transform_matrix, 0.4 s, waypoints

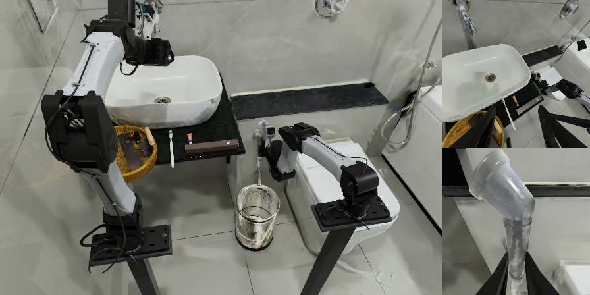R 573 -227 -208, 99 1 -11, 1 -100 0, 26. L 381 181 339, 66 -45 -61, -45 -88 16, 67. Camera -445 141 773, 71 -11 -70, -16 -99 0
right matrix: 0.108 0.009 0.994 0.573 -0.001 -1.000 0.009 -0.227 0.994 -0.002 -0.108 -0.208; gripper: 0.026
left matrix: 0.601 -0.454 0.657 0.381 -0.171 -0.877 -0.449 0.181 0.780 0.158 -0.605 0.339; gripper: 0.067

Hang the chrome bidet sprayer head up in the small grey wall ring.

right matrix: 0.105 0.009 0.994 0.573 0.000 -1.000 0.009 -0.227 0.995 -0.001 -0.105 -0.209; gripper: 0.000
left matrix: 0.602 -0.454 0.656 0.381 -0.172 -0.877 -0.449 0.181 0.780 0.158 -0.606 0.339; gripper: 0.068
